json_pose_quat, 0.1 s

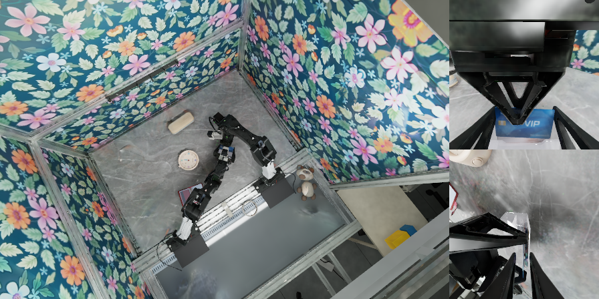R 310 -192 91, -21 26 -94, 63 -70 -33, 23. L 296 -189 81, 66 -73 -17, -75 -67 -2, 85. Camera 51 -19 1388, 18 -12 -98, -54 -84 0
{"right": {"position": [0.310, -0.192, 0.091], "rotation": [0.160, -0.921, -0.351, 0.054], "gripper": 0.023}, "left": {"position": [0.296, -0.189, 0.081], "rotation": [0.257, 0.697, -0.317, 0.590], "gripper": 0.085}}

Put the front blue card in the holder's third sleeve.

{"right": {"position": [0.307, -0.192, 0.095], "rotation": [0.160, -0.920, -0.352, 0.057]}, "left": {"position": [0.296, -0.191, 0.093], "rotation": [0.263, 0.691, -0.313, 0.596], "gripper": 0.081}}
